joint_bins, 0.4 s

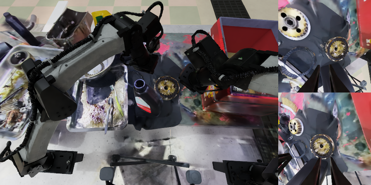R joints 42 101 77 -41 7 71, 326 -138 121, 39 18 -90, -44 -82 -35, 22. L joints -44 142 142 -72 10 -20, 375 4 121, 10 -33 -94, -44 -86 26, 23. Camera 61 19 572, 42 5 -91, 5 -100 -3

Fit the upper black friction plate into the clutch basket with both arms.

128 128 128 127 128 128 60 128 127 127 128 128 128 60
